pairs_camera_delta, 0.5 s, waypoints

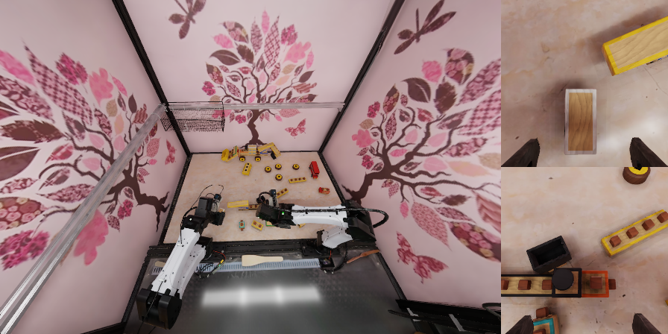R 118 225 809, -4 -7 100, 100 -4 3, 74. L -187 267 799, 17 18 97, 95 24 -21, 68. Camera 871, 0 -64 -77

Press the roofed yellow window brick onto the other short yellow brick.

R: grip=+1 | L: position x=+8 y=+3 z=+62 rotation rx=-0.6 ry=-0.6 rz=+0.8 grip=-1
